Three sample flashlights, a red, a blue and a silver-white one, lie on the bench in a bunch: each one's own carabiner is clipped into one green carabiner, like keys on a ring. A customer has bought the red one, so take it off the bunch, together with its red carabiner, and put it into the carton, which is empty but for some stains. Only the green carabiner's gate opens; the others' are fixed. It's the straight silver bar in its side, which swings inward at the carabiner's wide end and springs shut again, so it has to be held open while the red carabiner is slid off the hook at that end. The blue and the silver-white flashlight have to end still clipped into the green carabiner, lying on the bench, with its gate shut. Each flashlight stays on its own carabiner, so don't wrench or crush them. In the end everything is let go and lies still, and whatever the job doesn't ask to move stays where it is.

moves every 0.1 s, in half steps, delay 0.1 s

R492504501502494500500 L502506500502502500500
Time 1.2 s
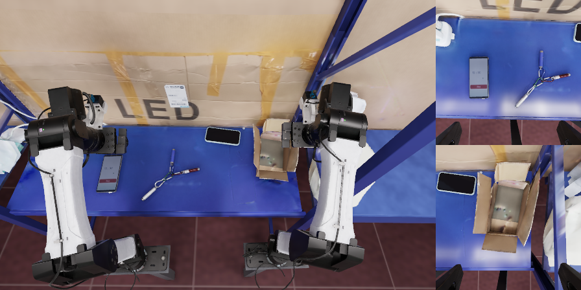C557 R565651353499589545600501500095 L429650346498588547600500504095

R482510502504488500500 L506512501502504500500
R460522502510474501494 L514528499506510499493
R436530501516460502494 L520536500512514497493
R413536505524446504489 L530544503520520498488
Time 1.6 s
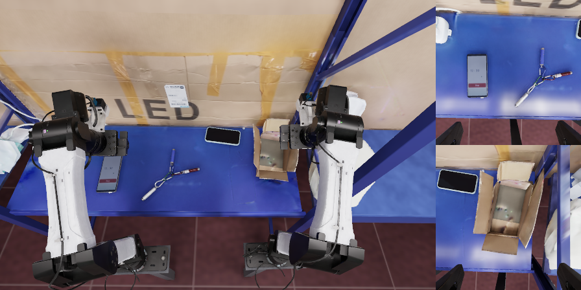C557 R563654353497589546600501506091 L429654345499589546600500503090

R400536512530436505492 L535546510526524497492
R394538517534430506489 L541548516528528497488
R391536521536428506493 L542548520531530495492
R391534523538426506490 L542546524531532495489
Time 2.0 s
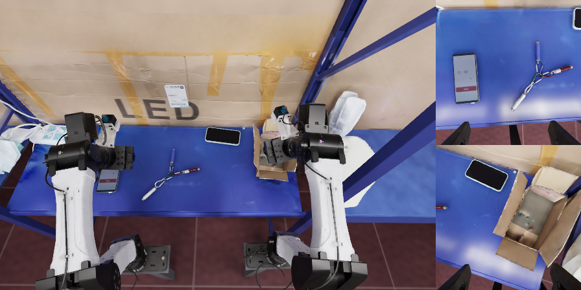C557 R549663352481584550594501535078 L433666343504587550600498495076

R389530523540426506493 L542546524533532495493
R387530522539426508489 L544544525533532495488
R385528518539424508493 L546544523533532495492
R388528516539424508489 L546540523533532495488
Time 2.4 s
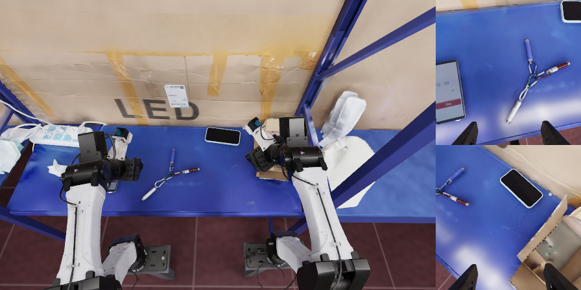C557 R533672353461577550576496565064 L438679343513582556598496483061

R386528516539424508493 L544540525535532496492
R386534514537424510489 L544540523535532496488
R384536512537424510493 L546542523535534496492
R387534508537424510489 L546538523535534496489
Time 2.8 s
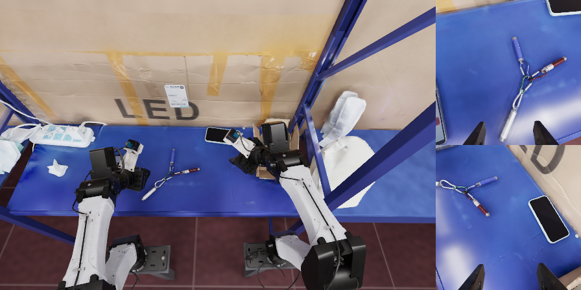C557 R517680354442570543548487587051 L444691343522577560596495471046

R387532506539424510493 L546538523535534496493
R387532504539424512490 L542532524533530495492
R387536500537424512493 L539526526531530495495
R390538497535424512490 L533518530526526497500
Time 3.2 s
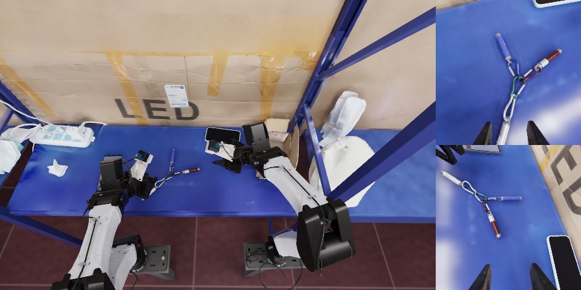C557 R500689356428563529515474595038 L449702343532571563591496459035

R392536495535426512493 L529516531523526496500
R400530500533436513493 L527516529520524498500
R407530500531446513500 L525516529518522498500
R420540498521462512500 L524518525516522498500
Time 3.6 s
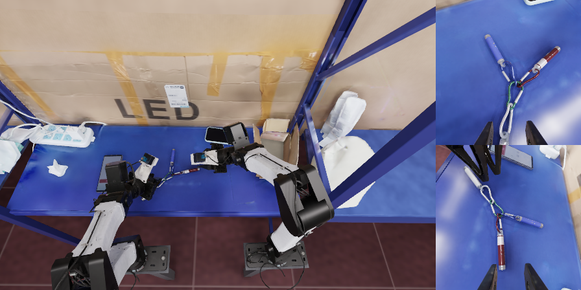C557 R486699355421560511485463592028 L451708345538568563587496452033

R430550497515474512500 L524518525514522497500
R440550498509484509500 L524516523514520499500
R448548499505490509500 L522512520514518499500
R462538498503494508500 L520506516514516497500
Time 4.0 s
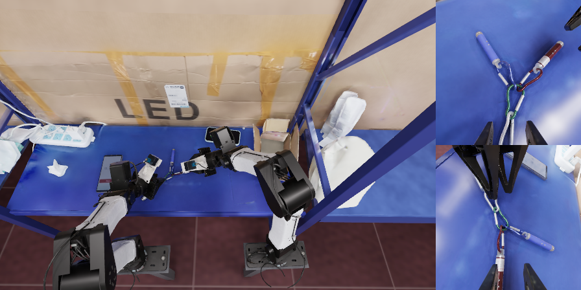C557 R476709355418558505474456586027 L453714348542567561584496446033

R472530495499498506500 L517500514512514497500
R485520494 L515494510512512497500
R491514491 L514492505510510497500
R497512490494500499500 L514492503508510497500
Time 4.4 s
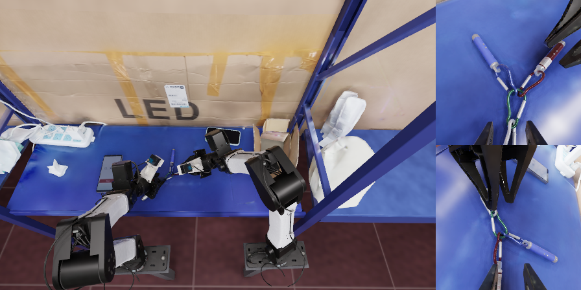C557 R472712356417555505474452584027 L454716350543566562583498444033

R499514488492500499500 L512494499506510497500
R499516486490498499500 L512494499504508496500
R499516486490498499500 L512494499504508496500
R499514486492498499500 L510496499502506498500
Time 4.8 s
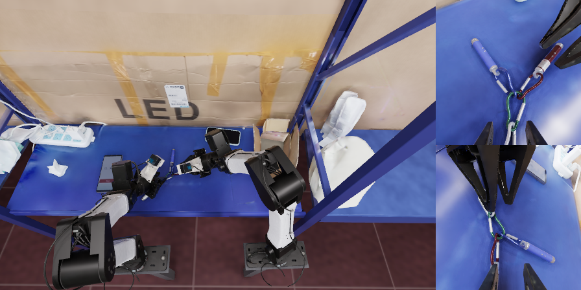C557 R472712357416555506475452584027 L455715350545564562582499442033

R499510486492498499500 L506498499
R499504490 L504500498
R499500494
R500500496
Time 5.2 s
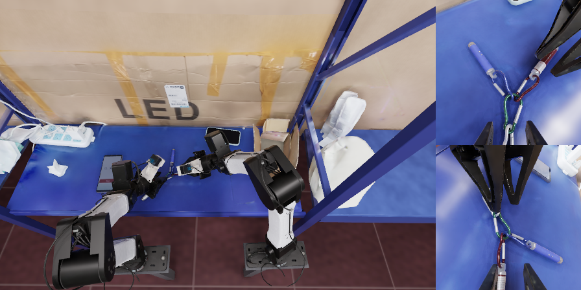C557 R471713355417555504474454585027 L455715350547563562580499440033

hold
hold
hold
hold
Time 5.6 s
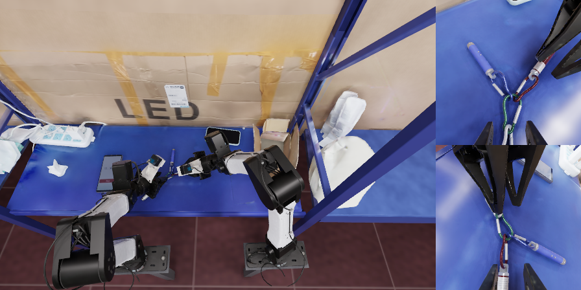C557 R472714355417555503474456586027 L456715350547563562580499440033

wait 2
R500498504
R496500502 L502506502
R492502501 L506512505
R484508498 L509524511
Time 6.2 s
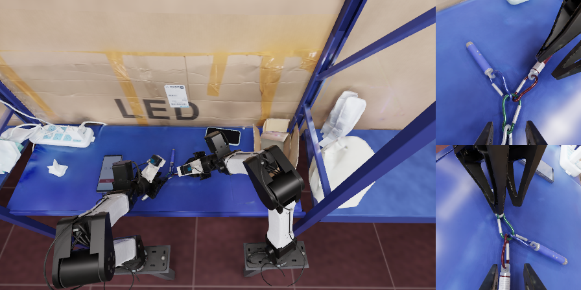C557 R472714354417556502473456586027 L456715350547564561580498440033

R476512496 L510530517
R472514497 L504530517504496500500
R474514501506502501500 L498522520506494501500
R481512508506504501500 L494508519508492503500
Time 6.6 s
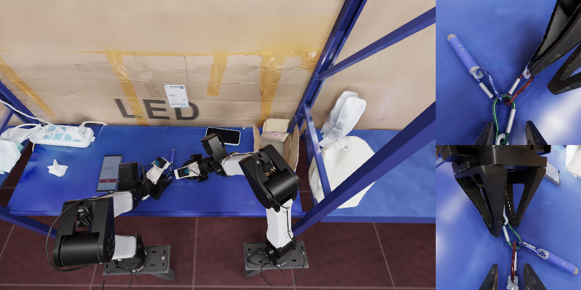C557 R468716352417555500472458586027 L459721350549565558578496438033

R487510513508506501500 L494504517508492503500
R490510517508506501500 L493504509504494502500
R492510517508506501500 L491504507502494502500
R495508514506504499500 L491504505502494502500
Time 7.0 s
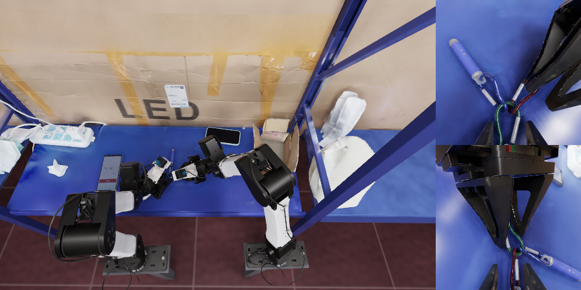C557 R467718352416555500472457586027 L459722352549563560578498438033

R495506514506504499500 L492504503500494502500
R495500514506504499500 L492504503500494502494
R495498514506504499500 L492504503500494502494
R495496514506504501500 L492504501500494502488
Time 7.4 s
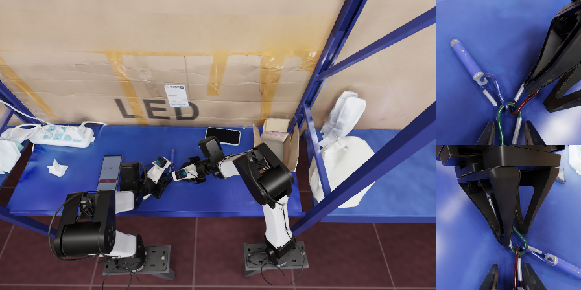C557 R467720352417555500472458586027 L459722352549563561579499438029

R495496514506504501500 L494502501500496500488
R495496514506504501500 L496502500498496500488
R495496512506502501500 L498502498498498500489
R497496508 L500502498498500500491
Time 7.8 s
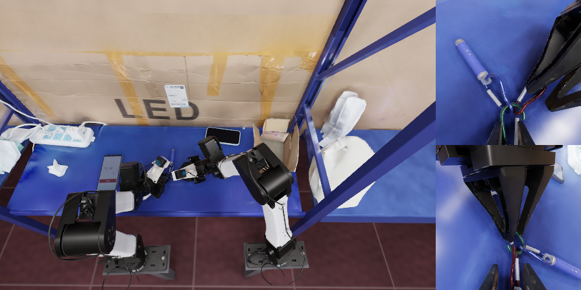C557 R466720353417555501473457586027 L458722353547563562580500440016

R497498506 L498502496498500500492
L500502496498500500495
L500502496498500500495
L500502496498500500504
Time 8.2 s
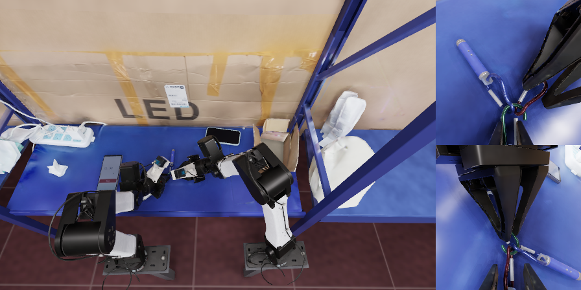C557 R466720354417555503473455585027 L458722353547563562580500440014

hold
R500500498500500500494 L500502496
R500500498500500500494 L500502496
R500500498500500500488 L500502496
R502500498500500500489 L500502496
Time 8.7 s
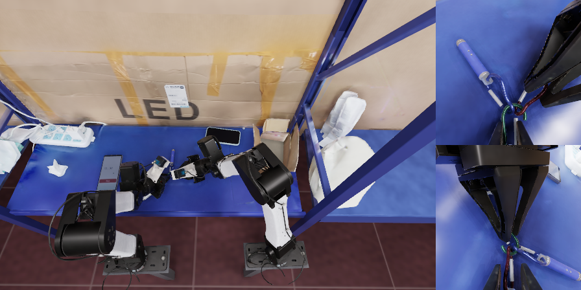C557 R466719354417555503473455585019 L458722353547563562580500440014

R502500498500500500491 L500502496
R502500498500500500493 L500502496
R502500498500500500495
hold
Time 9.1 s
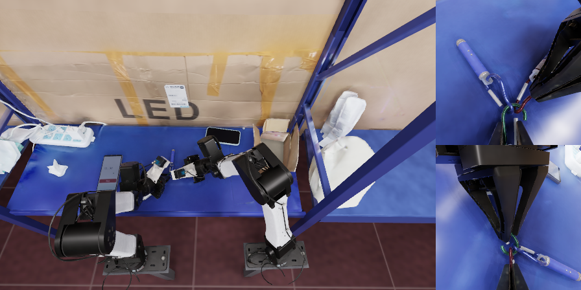C557 R466719354416555503473455585004 L458722352547563562580499440014

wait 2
R502500498500500500504
L500500498
R502498498 L500496498
R502496500 L500494500
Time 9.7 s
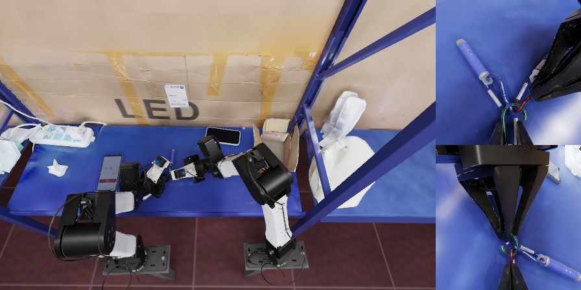C557 R466719354416555503473455585004 L458722352547563562580499440014

R502494500 L500492500
R502494500 L500494502
R502494502 L500494504
R502494502 L499494506
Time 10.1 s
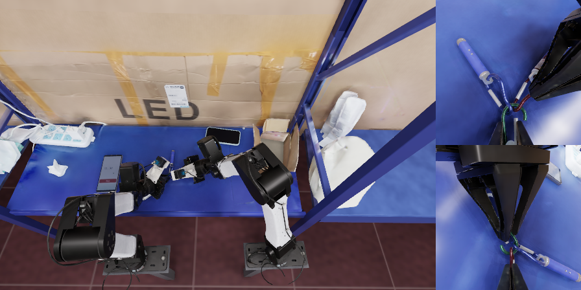C557 R465719353416555502473455585004 L458721352546564561580499440014

R504494502 L501494506
R504494502 L501494506
R502494502 L501494506
R502494502 L499494506
R502496502 L501494506
R502496504 L501494506
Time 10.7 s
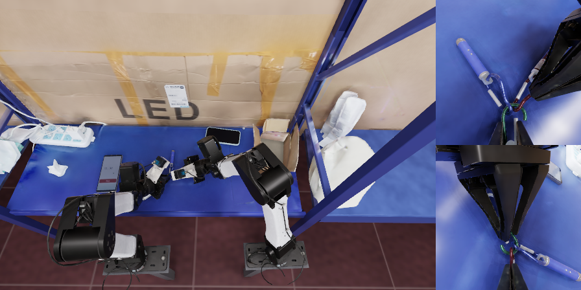C557 R466719353417555502473456585004 L458721351547564561580498440014

R500496504 L499494506
R498496502 L499494506
R498496502 L499494506
R498496502 L499494506
R500496504 L499496506
R500496502 L499496506
L500496504
L500496504
L500496504
L500496504
L500496504
L500498504
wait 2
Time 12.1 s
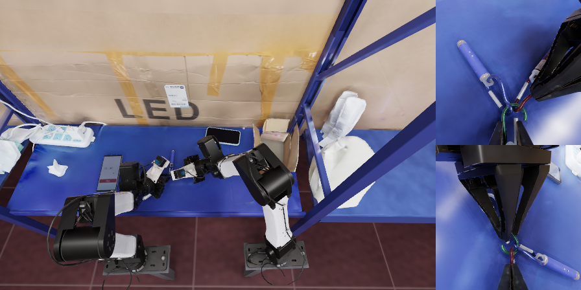C557 R466719353417555503473455585004 L458721352547564561580498440014

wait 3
R500500498
R502500498
R506500497
R511500495
R511500493498508500500
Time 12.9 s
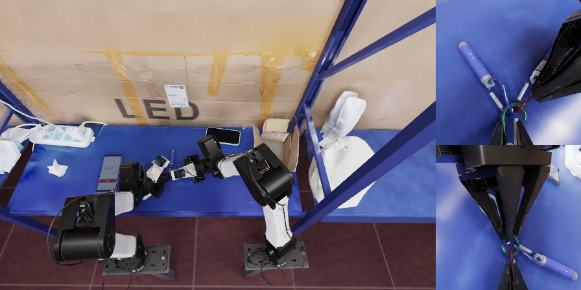C557 R466719353417555503473455585004 L458721352547563562580499440014

R509502491496518500500
R507502489494526499500
R505504492492534499500 L496502500
R501504492490538499500 L494504499
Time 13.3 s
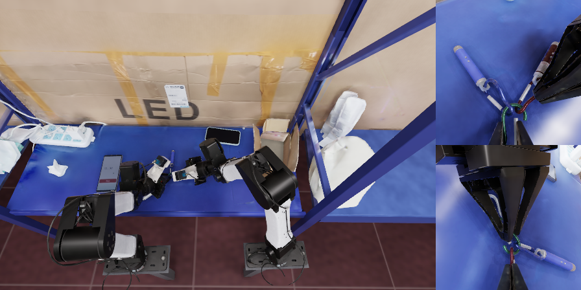C557 R467718352417555509479454586004 L460720352549562561579498439014

R498504496490540499500 L494504499
R498504496490542499500 L494504499
R499504494490540499500 L494504501
R497504494490540501500 L494502499
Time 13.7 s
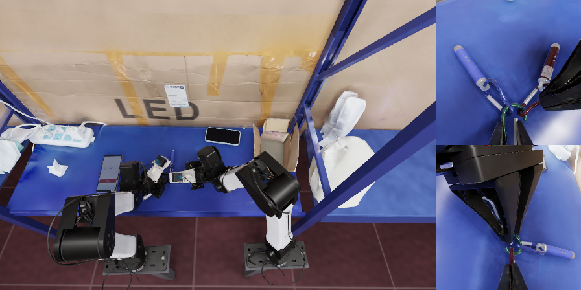C557 R467718351420556522494456589004 L459720352549562561579498439014

R497504494490540501500 L494502501
R497504494490540501500 L494502499
R498502496492542501500 L496500502
R498502496492538501500
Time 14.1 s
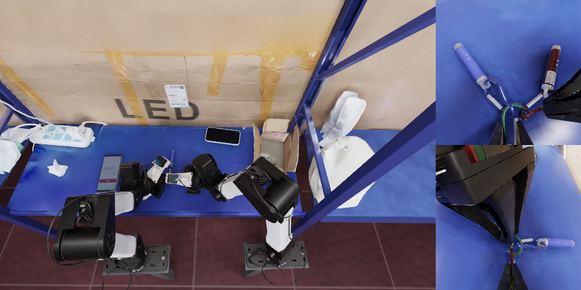C557 R466718350425557534509458590004 L459721352548563561579498439014

R496502496494536503500
R496502496494534503500
R496500496494532503500
R496500496494528503500
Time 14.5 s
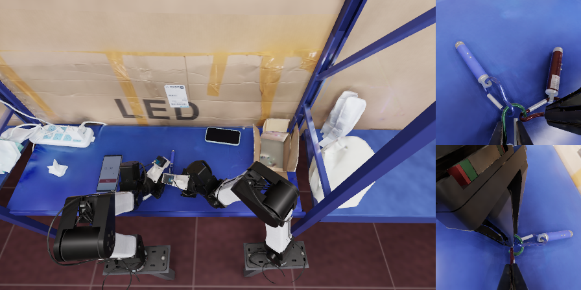C557 R465718349431558544523460589004 L459721352547564561580498440014

R495500493496526504500
R495500493496518502500
R493500493498512502500
R493500493498508502500
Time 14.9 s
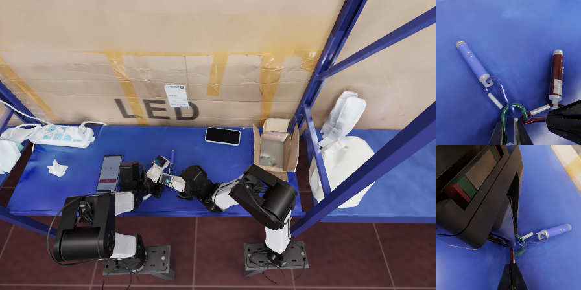C557 R464719348436558550531460586004 L458721352547564561580498440014

R493498493498506502500 L502498500
R495498489 L502498500
R499498486
R504498484
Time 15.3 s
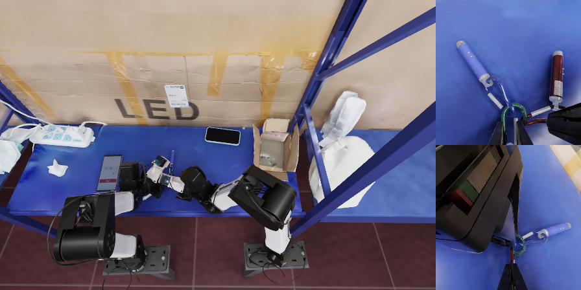C557 R464719348437558551533461586004 L458721352547564561580499440014

R508498485 L504498500
R509502493 L510496497
R507506495 L510496497500506496500
R502506496 L510496497
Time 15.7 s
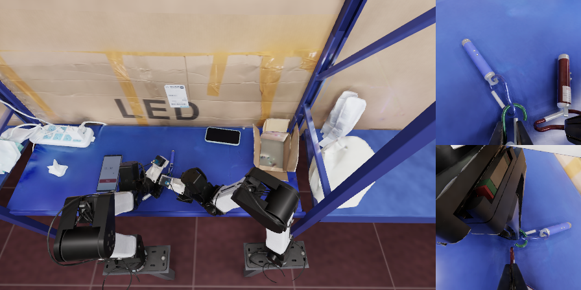C557 R465718346436558551532461586004 L457721352545564562581500442014

R502504496 L508496499
R502504498 L508498497
R502504498 L508498497
L506500497
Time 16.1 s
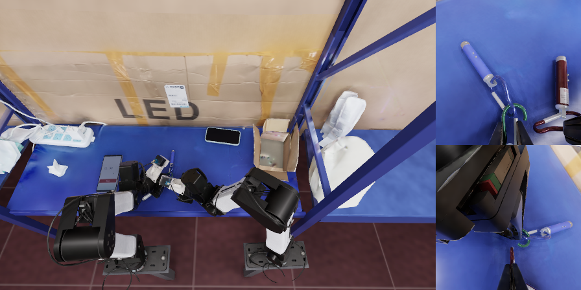C557 R465718346436558550533461586004 L458721352546564562580499441014

L504502498
hold
hold
hold
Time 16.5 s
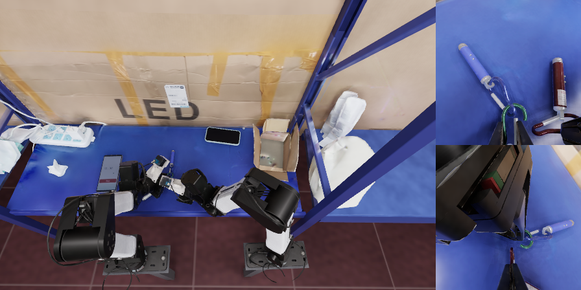C557 R465718345436559550534462586004 L458720352548563561580499440014

hold
hold
hold
hold
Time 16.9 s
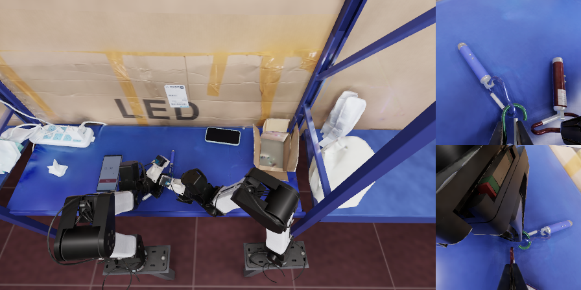C557 R465718345436558551534462586004 L458721352548563561580498440014

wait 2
R504498498 L498502500
R508496497 L498504500
R520478504498504500500 L500504500502498502517
R529458511498510502500 L500502500502500502517
R541432526497518506500 L498502500502498502511
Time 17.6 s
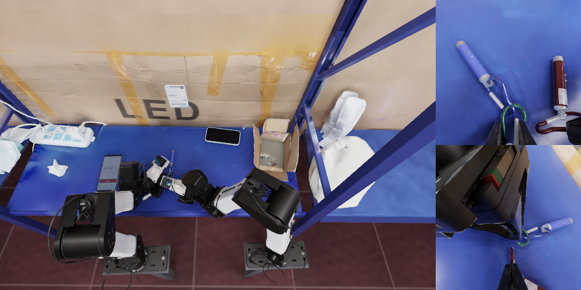C557 R466717345437558551534462586004 L458721352548563561580498440024

R550420539493524505500 L498504498
R564420545490532503500 L498504498
R568420545486536503500 L498504496
R574418540485540505500 L497498494
